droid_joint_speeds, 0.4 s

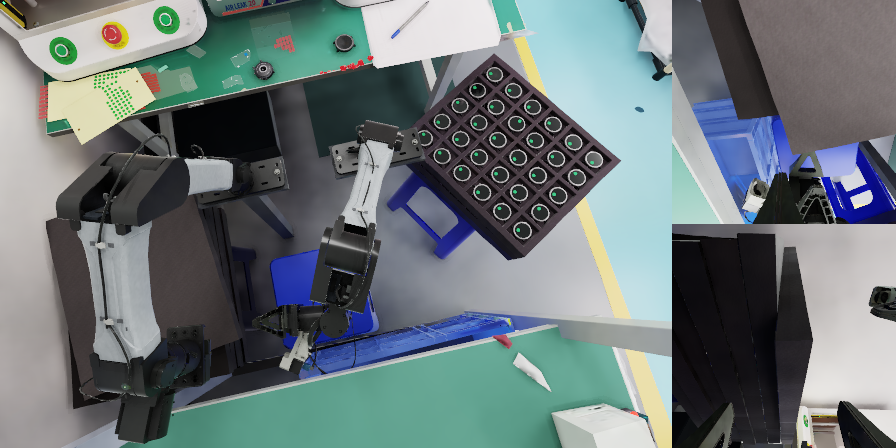R joints 153 159 65 89 72 -86, -318 175 -49, 14 99 -2, -1 3 100, 73. L joints 162 111 83 -60 -1 78, -349 272 52, -3 0 -100, 99 -11 -3, 0. Camera -314 -27 799, 21 -1 -98, -21 -98 -4

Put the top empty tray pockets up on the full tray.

[-0.19, -0.01, 0.14, -0.08, -0.12, -0.03, 0.21, -0.23, -0.23, -0.19, -0.10, 0.02, 0.04, 1.00]
